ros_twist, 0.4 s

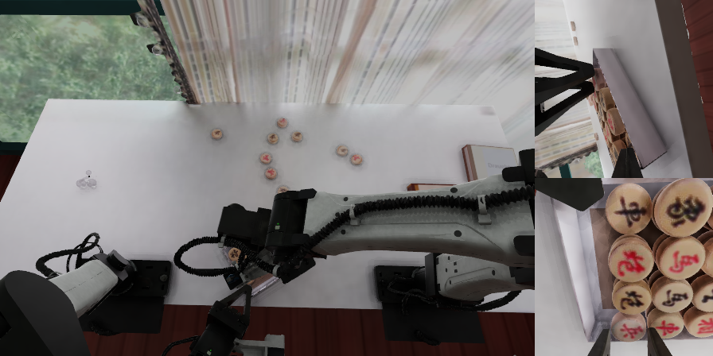R 48 -20 37, 0 1 -100, 85 52 1, 28. L -22 50 29, 80 -41 -44, -39 21 -90, 0. Camera -38 2 614, 41 2 -91, 2 -100 -1

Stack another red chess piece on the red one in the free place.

right_twist: {linear: {x: 0.001, y: 0.004, z: 0.020}, angular: {x: 0.00, y: 0.00, z: 0.00}}
right_gripper: {position: 0.034}
left_twist: {linear: {x: 0.000, y: 0.000, z: 0.001}, angular: {x: 0.00, y: 0.00, z: 0.00}}
left_gripper: {position: 0.000}
